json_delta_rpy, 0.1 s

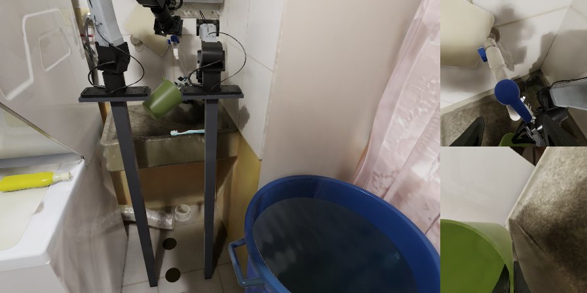R 314 -20 96, -19 94 -27, 48 -15 -87, 6. L 362 -35 375, 76 -24 -60, -31 -95 -1, 64. Camera -805 -38 550, 83 -16 -54, -17 -99 4

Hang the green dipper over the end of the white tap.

{"right": {"grip": 0.00}}
